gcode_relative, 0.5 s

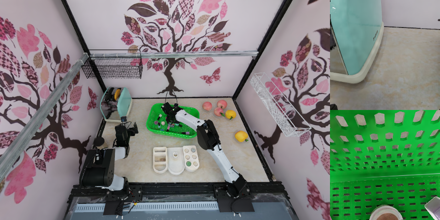R 495 -6 27, 50 -12 -86, -25 -97 0, 27. L 392 323 118, 94 9 -32, 10 -100 0, 94. Camera -132 65 887, 64 0 -76, -1 -100 -1

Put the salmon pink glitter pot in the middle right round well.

T1 G91 G1 X-8.2 Y6.3 Z78.3 A1.6 B-1.8 C6.6 S20.4
